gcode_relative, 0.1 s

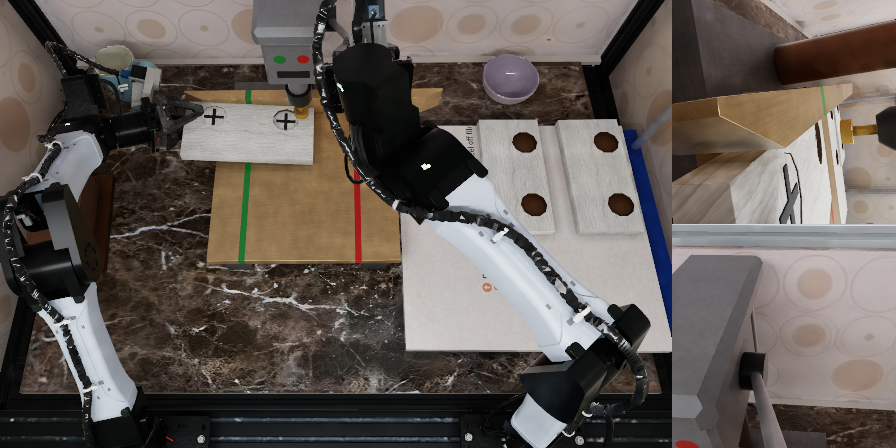R 460 -39 414, 96 8 -26, 9 -100 -1, 32. L 542 252 139, 38 -89 -25, -13 -32 94, 56. Camera -6 -15 942, 39 1 -92, 0 -100 -1

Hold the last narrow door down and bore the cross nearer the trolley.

T1 G91 G1 X0.0 Y0.0 Z0.0 A0.0 B0.0 C0.0 S0.0
T2 G91 G1 X-1.5 Y-1.7 Z-6.7 A2.2 B-1.3 C-0.1 S71.5
